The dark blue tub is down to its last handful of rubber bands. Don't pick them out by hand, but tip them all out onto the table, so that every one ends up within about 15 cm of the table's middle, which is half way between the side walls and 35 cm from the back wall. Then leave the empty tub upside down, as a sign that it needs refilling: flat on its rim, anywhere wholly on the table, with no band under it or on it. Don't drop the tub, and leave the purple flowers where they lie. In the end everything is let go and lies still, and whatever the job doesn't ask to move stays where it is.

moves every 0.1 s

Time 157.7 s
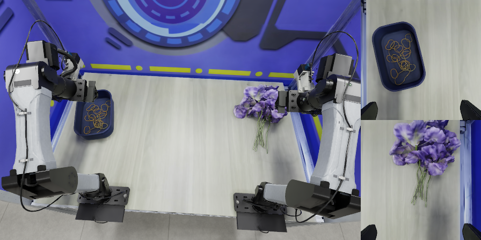C560 R595644348502590544600500494092 L417643359504588547600500491092

L500511510497498500487
L499522520494497500487
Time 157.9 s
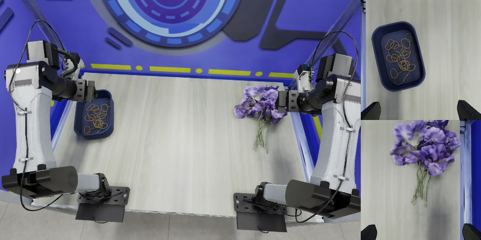C560 R595644348502590544600500494092 L417644360505589546600499491083

L498531528491495500494
L499536528489494501486
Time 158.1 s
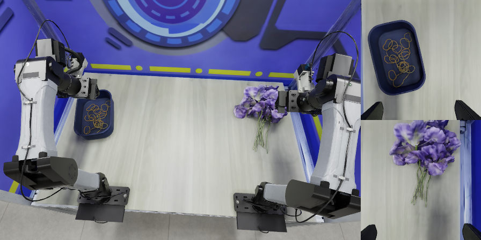C560 R595644348502590544600500494092 L417650365504591541600499493077

L499536527490493501486
L498535526490493502493
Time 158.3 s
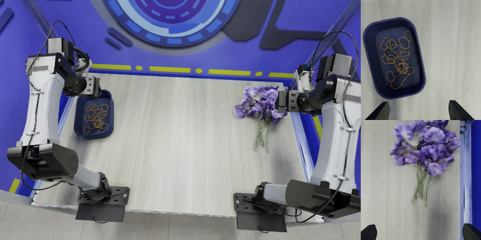C560 R595644348502590544600500494092 L418655370503594535600499495067

L497536525489492502484
L498537525489492502484
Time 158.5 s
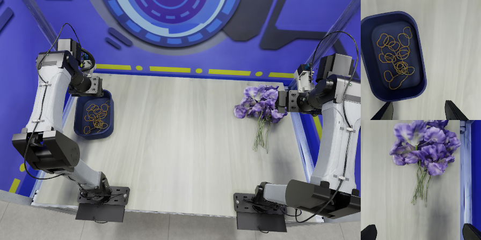C560 R595644348502590544600500494092 L418663373501596527600499499055

L498534526491492502492
L498531525491492502494
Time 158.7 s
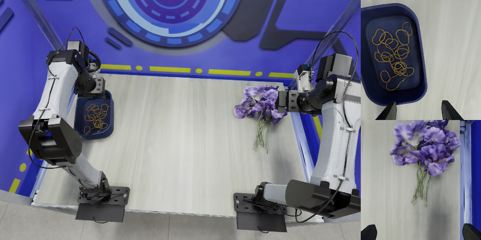C560 R595644348502590544600500494092 L418670376500598519600500502050

L497528523492492503494
L498525520492492503500
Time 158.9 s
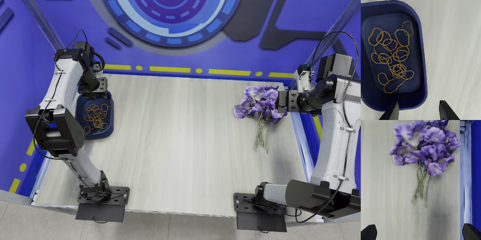C560 R595644348502590544600500494092 L417676379498599513600501505046

L498517515494493502500
L499513511495494502500
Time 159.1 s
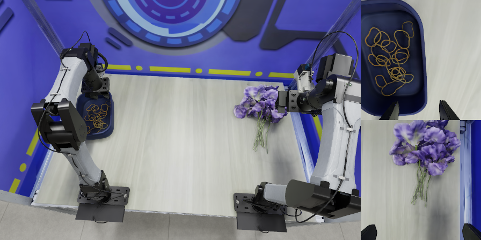C560 R595644348502590544600500494092 L417680381497600509600502508046

L499511508496495502500
L500511506496495502500
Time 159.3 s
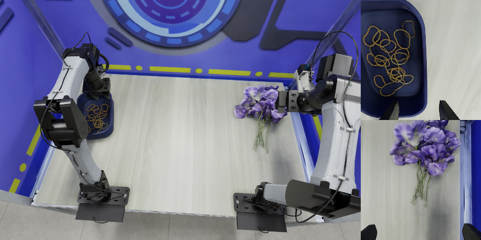C560 R595644348502590544600500494092 L417682382497600506599503510046

L500510505496496502500
L500507505497497502500
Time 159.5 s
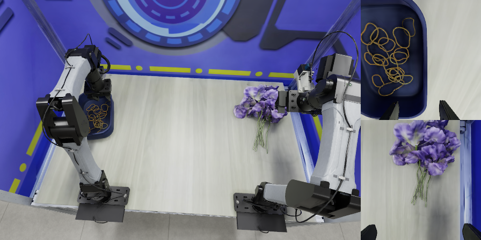C560 R595644348502590544600500494092 L417684382496600502599503512046

L500506506498497502500
L500505506498497502500
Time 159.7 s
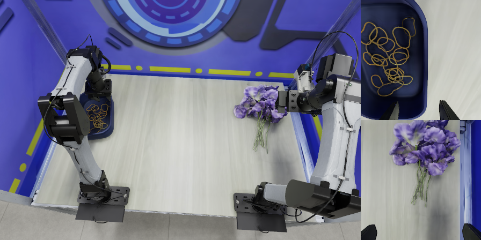C560 R595644348502590544600500494092 L417686382496600501599504513046

L500506505497497502500
L500506505497498502500
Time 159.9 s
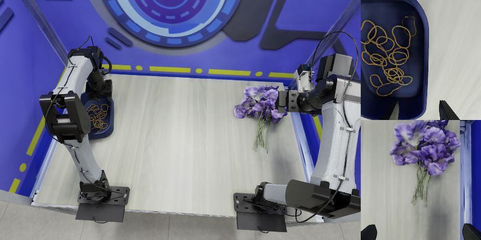C560 R595644348502590544600500494092 L417687382496600498599504514046

L500503505
L501500504
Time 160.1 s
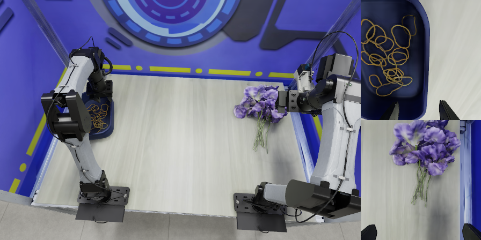C560 R595644348502590544600500494092 L417688383496600497599505515046

L501497504
L501497504
L500497504
L500497504
L500497504
L500497504
L500498503
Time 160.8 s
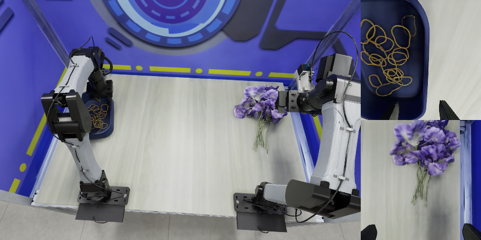C560 R595644348502590544600500494092 L417688383495600497599505515046

L500498503
L500499503
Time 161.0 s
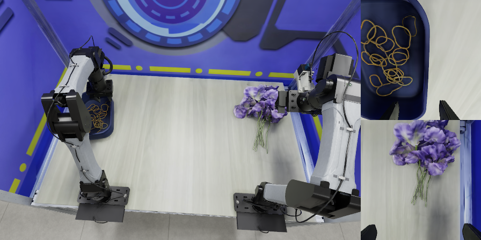C560 R595644348502590544600500494092 L417688383495600497599505515046

L500499503
L501499503
L501499502
L500499502
L500499502
L500499502
L500499502
L500499502
L500499502
hold
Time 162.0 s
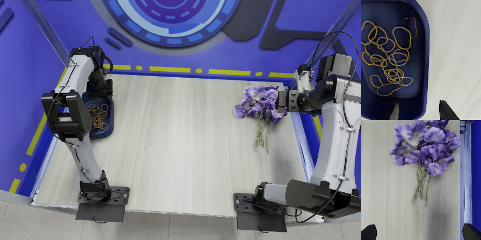C560 R595644348502590544600500494092 L417687383494600498599506515046

hold
hold
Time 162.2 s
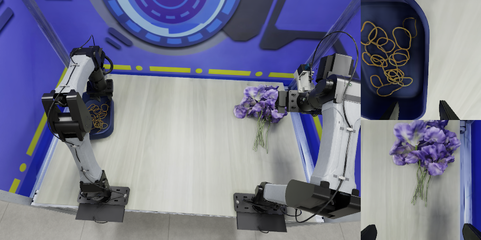C560 R595644348502590544600500494092 L417687383494600498599506515046

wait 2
L501515499
L501530497
